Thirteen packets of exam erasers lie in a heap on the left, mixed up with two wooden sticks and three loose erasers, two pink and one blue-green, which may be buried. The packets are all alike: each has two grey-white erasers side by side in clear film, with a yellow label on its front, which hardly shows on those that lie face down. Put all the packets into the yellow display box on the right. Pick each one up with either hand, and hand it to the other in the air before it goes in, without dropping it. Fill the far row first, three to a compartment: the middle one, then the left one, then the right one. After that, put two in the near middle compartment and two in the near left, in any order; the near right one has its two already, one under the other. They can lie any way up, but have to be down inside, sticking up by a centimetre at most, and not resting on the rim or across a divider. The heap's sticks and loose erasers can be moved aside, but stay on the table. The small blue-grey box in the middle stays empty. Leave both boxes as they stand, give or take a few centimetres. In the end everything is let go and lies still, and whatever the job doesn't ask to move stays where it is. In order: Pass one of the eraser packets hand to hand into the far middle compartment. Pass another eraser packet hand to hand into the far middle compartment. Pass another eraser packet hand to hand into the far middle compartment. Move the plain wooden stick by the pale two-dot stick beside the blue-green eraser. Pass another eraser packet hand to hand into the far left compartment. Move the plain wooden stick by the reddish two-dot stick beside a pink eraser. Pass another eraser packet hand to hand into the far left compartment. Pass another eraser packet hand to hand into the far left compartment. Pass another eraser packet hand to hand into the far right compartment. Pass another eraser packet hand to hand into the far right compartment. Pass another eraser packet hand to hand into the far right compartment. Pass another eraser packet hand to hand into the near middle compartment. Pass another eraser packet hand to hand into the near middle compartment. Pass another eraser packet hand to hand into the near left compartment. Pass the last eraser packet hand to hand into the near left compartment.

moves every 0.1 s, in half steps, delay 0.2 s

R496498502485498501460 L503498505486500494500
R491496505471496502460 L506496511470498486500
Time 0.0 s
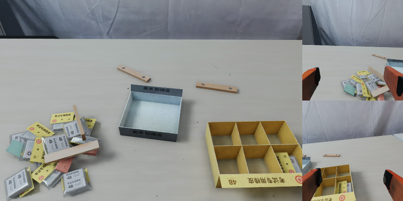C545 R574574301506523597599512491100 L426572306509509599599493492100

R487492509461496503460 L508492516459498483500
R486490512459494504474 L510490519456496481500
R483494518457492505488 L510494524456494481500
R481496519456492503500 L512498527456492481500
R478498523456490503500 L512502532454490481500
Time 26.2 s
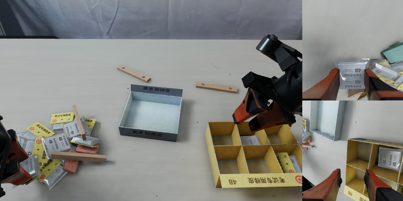C545 R540595332444583503583556505039 L444608315526596510463500593035

R415490493511504517500 L580444532512526484490
R417490492510506515500 L584452530511526483490
R417488492508506516500 L586458529509526484490
R417488492508506516500 L586460529509524484490
R416486490507508517500 L585458527508526482490
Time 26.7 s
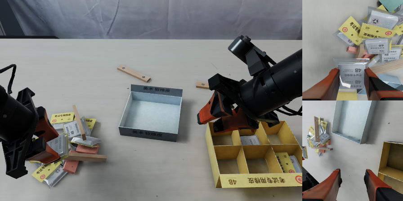C545 R523593330435576510576564507039 L459599320536592511480496598035

R414482491507508517500 L587460526510526481490
R421482492506510515500 L583460524510526481490
R424472493503510514500 L578462520510528481490
R426464492501512515500 L574460515510528481490
R431462494500512516500 L567462512511528483490
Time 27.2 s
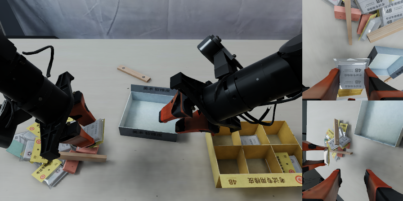C545 R506588327428568515569572507039 L475595324548588508496493600035

R455472501501510511500 L564458505511526483490
R478484505501508506500 L557458501509522484490
R493494508 L551458498508518485490
R497498506 L536464499506514490490
R497498506 L529466498505508493490
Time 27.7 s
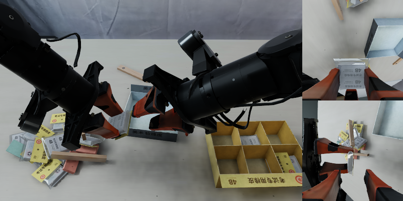C545 R496584326424562518564577504039 L487591325557582504511487599035

R497498506 L526468498503506494490
R497500504 L526468498503504496490
L524466499
L521468498
L519470497
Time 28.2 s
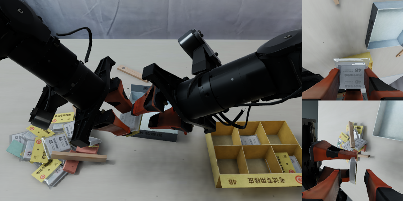C545 R496583326424562520564577503039 L492588325559581503515486598035

L517470498
L513472500
L510474502
L507476501
L505478502
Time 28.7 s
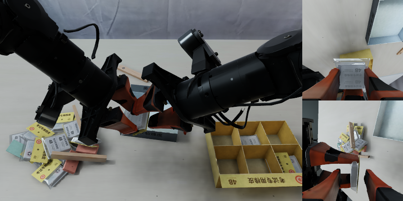C545 R495583327424562520564577503039 L494586324559581502515486598035

L505478502
L505478502
L504482500
L503488501
L500490500
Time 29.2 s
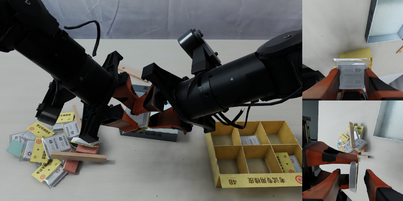C545 R495583327424562520564577503039 L495585324559581502515486598035

L500492500
L500496500
hold
hold
hold
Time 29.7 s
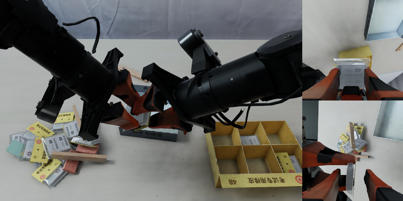C545 R495583327424562520564577503039 L495584324560580503516485598035

R500500500500500500461 L496498502
R500500500500500500461 L492496502
R500500500500500500476 L494498501
R503504501499500498490 L494498501
R504504500501500497491 L496498500
R503504501501500497492 L496498500
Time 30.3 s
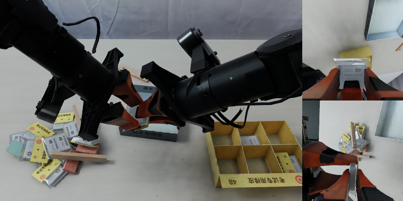C545 R495583326423561520563578503010 L495583324560580503516485598035

R503504501 L496498500
R503504501 L496498500
L496498500
hold
hold
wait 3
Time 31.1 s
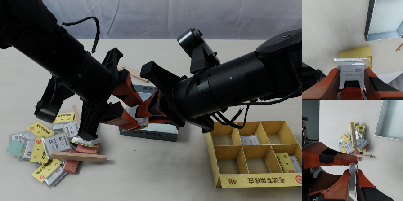C545 R495583326423561520563578502009 L495583324560580502516485598035

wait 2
L498502501499500498540
L496502502500500500540
R519494497 L470504507504504503540
R528478494496502505492 L449508511508510507520
R551472493496500505492 L437514513515520515505
R563468491495498503492 L435520514518526522500
R544474490496498505492 L459518508514520518500
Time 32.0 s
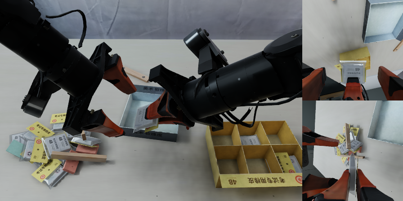C545 R500584327426564521566575506009 L488582326559581503519483597081

R548482493496498500492 L462514513514522518500
R557488497495496498492 L458514518517526518500
R546488498 L468512517515522515500
R550492501495496498492 L462518518514524518500
R555494505496496497492 L457522521513526520500
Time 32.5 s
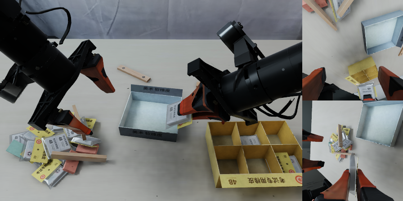C545 R514582328428567519569572506009 L477584328550587503536476590081

R541490505 L466522518511520517500
R546498510497496499492 L465526519510522519500
R554504512495496498492 L459528522511526521500
R541502510495496498492 L467524520509522518500
R544506511495496498492 L466526521510524519500
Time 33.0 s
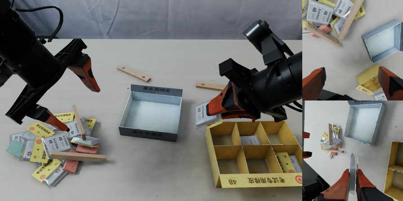C545 R526584329431571517572569507009 L468585330540591504552474581081

R552512513492496498492 L464528521509528522500
R541508512493498499492 L474524519508522519500
R543512513492498498492 L474526519508524519500
R546516514492496498492 L472526519509526520500
R538512512492498498492 L478526518508524519500
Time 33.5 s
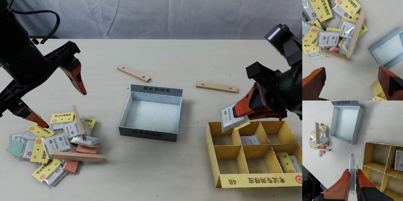C545 R538588332435575513576565507009 L459588333529596504568476569081

R533514512490498498492 L482524517506522520500
R528514510490498498492 L488524516505522518500
R525512509488500499492 L491524514504520516500
R518508508491500500492 L497522511505518513500
R510506506492502502492 L502520508504518512500
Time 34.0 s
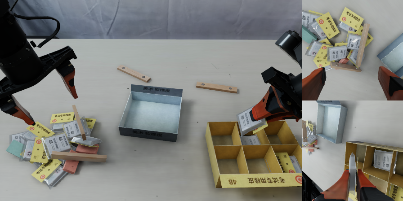C545 R548594334439579507579561506009 L453590335519598505579482558081

R505506504492502502492 L506520508504516512500
R500506504492502502492 L508520507502516512500
R500504504492502502492 L509520509501514511500
R500504504490502503491 L509520509503514510500
R500504504490504503492 L509518509503514510500
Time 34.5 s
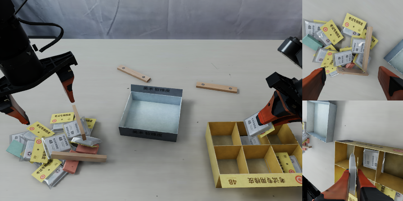C545 R552598335441581503581558505009 L451592336512599505585487551081

R498502505490504503492 L511518508503514510500
R495496503493504504492 L511518508501510506500
R493492504496504505491 L513516507502508504500
R490490503497504506492 L513514507501506502500
R490488503497506506492 L513514507
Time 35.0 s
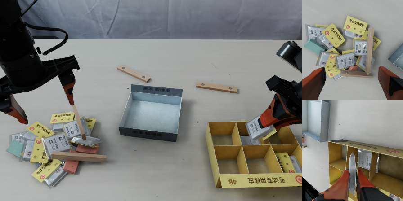C545 R553600335443582500582557503009 L450593336508600505589491546081

R490488503497504506492 L513514507
R490488503497504506491 L512510505
R490490503498504505492 L508506507
R492494502497504504492 L504502507
R494496501 L503500505
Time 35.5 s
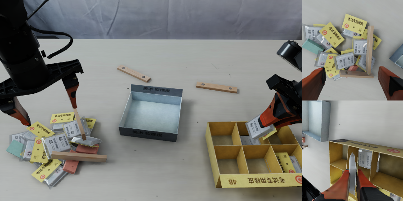C545 R553600335442582500582558503009 L451594336507600504590492544081

R496496500
hold
hold
hold
R498502501 L498500496501514506484
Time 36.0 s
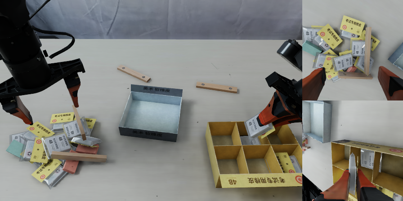C545 R553599335441581500581559500009 L451594336507600505590492543081

R498506501 L498502492499528512484
R498508501500498500491 L499502489500538516492
R498512501 L499504485498542517500
R500514500498498501492 L498504483498544517500
R500514500 L497506481496544518500
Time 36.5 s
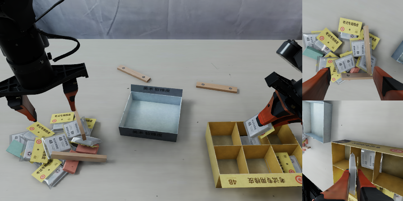C545 R552599335441581500581559500009 L451595336503600506595495532066

R501516502 L496510480496544518500
R501516502 L495512478494544519500
R501516502 L494514476494542519500
R501518502 L494514476494542519500
R501518502 L494516476492542520500
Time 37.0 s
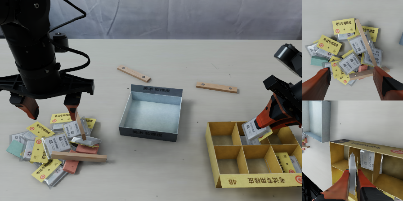C545 R552601335440580498580560500009 L452595335493599508600507498066

R500520500 L495516478492544520500
R499520498 L494516480491542521500
R499520498 L494518480489542522500
R499520498 L491520480489542522500
R499520498 L489520479488542520500
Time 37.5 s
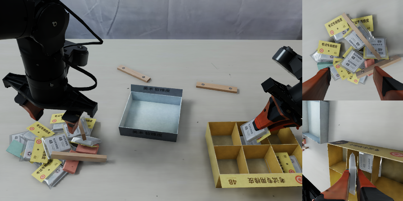C545 R552603335440580498580560500009 L452597333484598509593518467066

R499518498 L489520479488542520500
R498518496 L491520482490542519500
R498518496 L490522485491542521500
R498518496 L489522488491542521500
R499518498 L490524490490542519500
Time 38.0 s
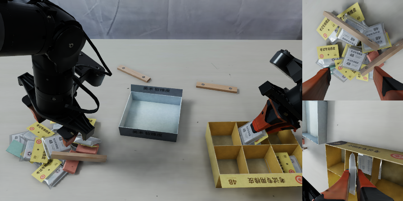C545 R551605335440580498580560500009 L451600331474596510575526440066

R499518498 L491522491492542518500
R499516498 L486530494492536515500
R498516496 L484534495493528513500
R498514496 L485530497494518510500
R499514498 L486526496497508506500
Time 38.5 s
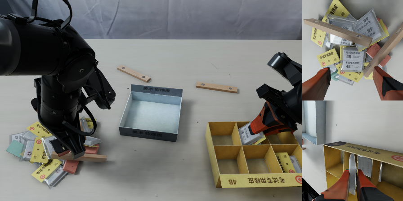C545 R550606335440580498580560500009 L450605331467593514552530420066

R501512497 L487524498
R501512497 L485526497
R501512497 L485532497
R501512497 L485536497
R501510497 L484540495
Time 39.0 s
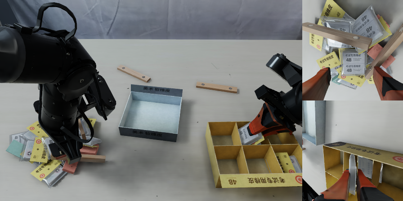C545 R550607335440580498580560500009 L449607332466593516546531417066

R499506498 L483540493
L483540493494498501500
L484538491494496501500
L484538488492496502500
L484538486492496502500
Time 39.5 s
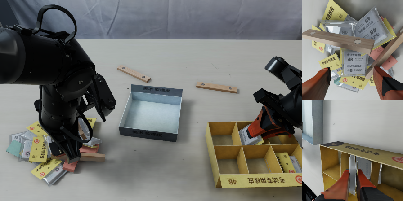C545 R550609335441580498580559501009 L449607333466592518545533417066

L484538486492496502500
L485536485492496502500
L484530483493496504500
L483528482493494504500
L485528481492494502500
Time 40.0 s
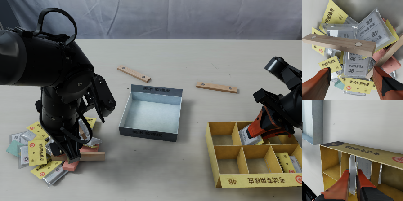C545 R550609335441580498580559501009 L449608334467592519544533416065

L485528481490494503500
L485528481491496505500
L485528481491496505500
R503498501498498501514 L485528481490496503500
R503498501498498501509 L483528482490494503500
R512486501500500500505 L485528481491496505500
R519472501 L485528481491496505500
R537444501505502497500 L485528481490494503500
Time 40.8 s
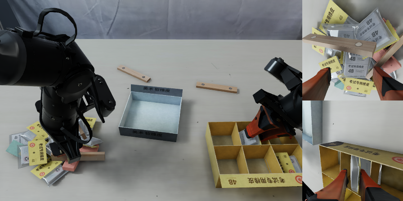C545 R550609335441580498580559500019 L449608334467592519544533417065

R551418502511506492500 L483528482490494503500
R541432501510506493500 L485528481491496505500
R524460499504504495500 L485528481491496505500
R512484496 L485528481490496503500
R508490498 L483528482490494503500
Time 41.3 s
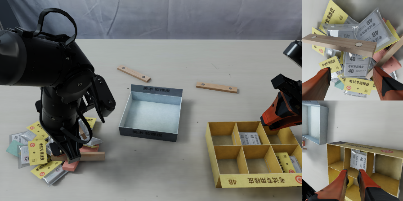C545 R556600336442582504582558501018 L449608334467592519544533417065

R508490498 L485528481490494503500
R508490498 L485528481491496505500
R506490499 L485528481491496505500
R503492501 L485528481491496505500
R501496502 L485528481490494503500
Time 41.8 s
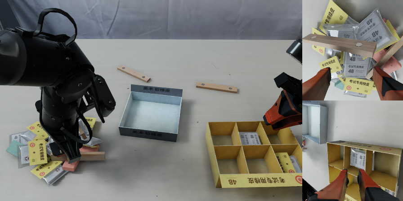C545 R557599335443582503582557500018 L449608334467592519544533417065

L483528482490494503500
L485528481490494503500
L485528481491496505500
L491494480490496503500
L498460479492494502500
L498432483488496490500
L495408491488496477500
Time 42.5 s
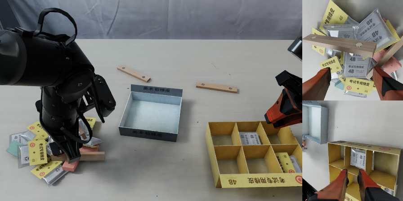C545 R557598335443582503582557500018 L449608334466592518544532416065

L495418496490502469500
L491440496493504465500
L494468492494504476500
L496484493496500488500
L496492493497498495500
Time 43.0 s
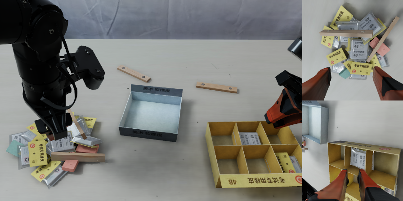C545 R557598335443582503582557500018 L449595333482597513547520414065

L496494493
L497494495
L497494495
L497494495
L495496496
